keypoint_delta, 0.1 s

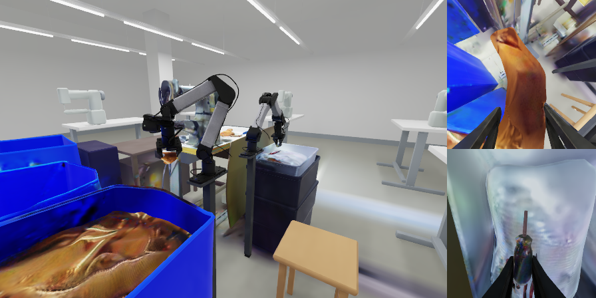R 461 392 1616, 15 97 17, 80 -2 -60, 27. L -262 280 931, -13 87 48, 95 -3 32, 66. Camera 369, 0 26 97, 100 0 0

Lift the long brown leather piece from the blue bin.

R515519508523496498481498532 L518497529468497494540494525
